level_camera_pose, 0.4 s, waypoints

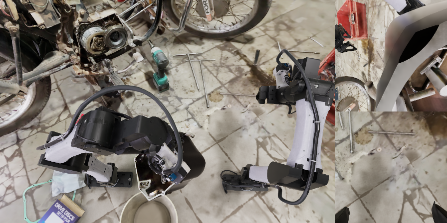R 402 642 424, 1 87 49, 100 1 -3, 92. L 31 525 194, 71 67 23, -54 72 -43, 5. Camera 960, 0 87 49, 100 0 0
R601660356501587549600501497092 L508631298571567523446572457005

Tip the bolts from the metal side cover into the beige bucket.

L508625290583553517452583471000
